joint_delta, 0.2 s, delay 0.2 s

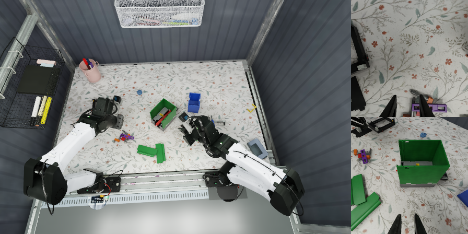R joints 42 49 29 -15 -4 -5, 214 -101 149, 57 59 -57, 73 -68 2, 17. L joints -19 72 48 -35 -3 0, 296 210 113, 50 -12 -86, -30 -95 -4, 28. Camera -146 -48 965, 46 -3 -89, -5 -100 0

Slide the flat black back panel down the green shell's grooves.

R529333309661543544501 L596656649328477491501
